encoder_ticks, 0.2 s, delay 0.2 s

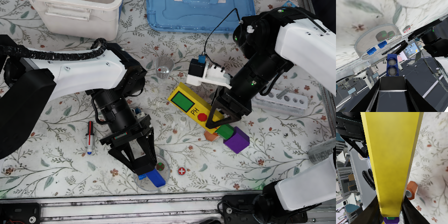R joints 12 96 67 -81 -34 -55, 192 -167 120, -41 49 -77, 74 -32 -60, 35. L joints -46 125 79 -78 64 -21, 103 -17 89, -81 -46 -37, 24 -83 51, 44. Camera -1 3 694, 34 -12 -93, -4 -99 11
2184,3141,2809,1124,1662,1425,35,1529,3467,2950,1161,2780,1809,44

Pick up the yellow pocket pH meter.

2184,3141,2809,1124,1662,1425,0,1537,3366,2944,1221,2691,1760,0
